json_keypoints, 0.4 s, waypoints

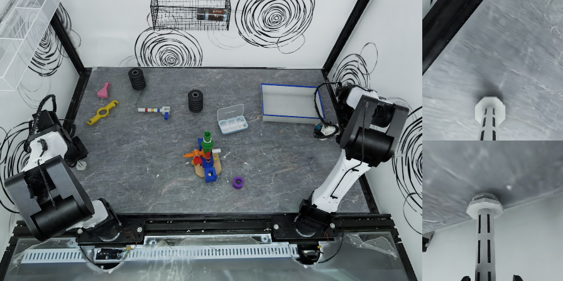R 261 -521 86, -26 -48 -84, 86 -51 2, 32. L 227 451 86, 29 23 -93, 62 -79 0, 31. Camera -196 20 860, 53 -4 -85, -3 -100 3
{"right": {"points": [292.0, -463.9, 187.0, 238.0, -508.2, 86.0, 283.0, -534.6, 87.0]}, "left": {"points": [191.7, 423.2, 197.0, 242.4, 431.2, 85.6, 211.0, 471.2, 85.8]}}

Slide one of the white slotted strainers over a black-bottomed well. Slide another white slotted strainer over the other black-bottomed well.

{"right": {"points": [287.6, -469.1, 162.0, 231.8, -514.5, 62.5, 277.3, -540.1, 62.4]}, "left": {"points": [194.6, 423.7, 177.6, 246.2, 431.7, 66.5, 214.2, 472.6, 66.7]}}
